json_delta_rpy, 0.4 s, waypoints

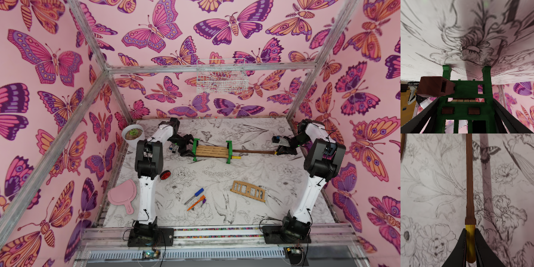R 401 -377 65, 4 47 -88, 99 -12 -2, 14. L 433 111 65, -8 -71 -70, 99 -11 0, 80. Camera -125 71 887, 64 0 -77, -2 -100 -2

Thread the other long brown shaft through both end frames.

{"right": {"position": {"x": 13.1, "y": 61.5, "z": -0.1}, "rotation": {"roll": 0.0, "pitch": -0.8, "yaw": -0.3}, "grip": 0.00}, "left": {"position": {"x": 0.2, "y": 0.0, "z": 0.2}, "grip": 0.42}}
